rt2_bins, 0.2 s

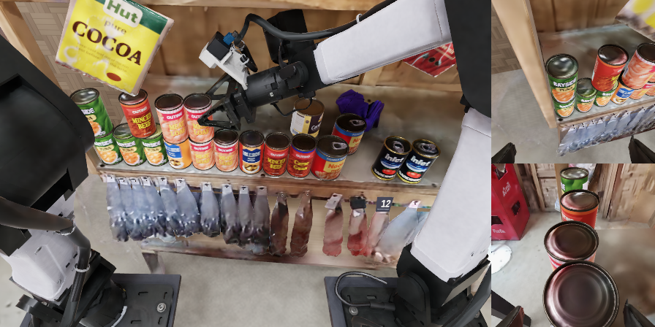R 318 94 162, 5 92 -40, 100 -7 -2, 75. L 203 355 222, 84 -26 -48, -29 -96 1, 85. Camera -129 12 494, 67 1 -74, 2 -100 0

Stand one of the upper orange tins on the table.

0 128 133 126 128 129 128 47 128 128 128 128 128 128 16
